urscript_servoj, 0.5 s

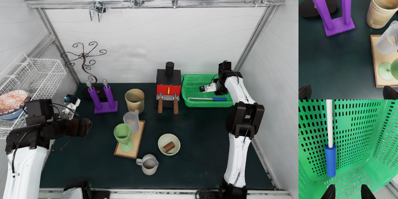R joints -9 138 132 -55 11 -100, 574 -412 116, 45 -24 -86, 89 5 45, 35. L joints 13 55 67 -62 17 20, 250 319 259, 66 -14 -74, -21 -98 -1, 94. Camera -78 14 792, 65 1 -76, 1 -100 -1
servoj([-0.1510, 2.4044, 2.2973, -0.9618, 0.1859, -1.7424]) # right
rq_move(159) # right
servoj([0.2337, 0.9634, 1.1677, -1.0888, 0.2921, 0.3475]) # left
rq_move(0) # left

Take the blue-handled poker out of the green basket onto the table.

servoj([-0.1543, 2.5015, 2.3675, -0.9622, 0.2280, -1.7005]) # right
rq_move(157) # right
rq_move(1) # left
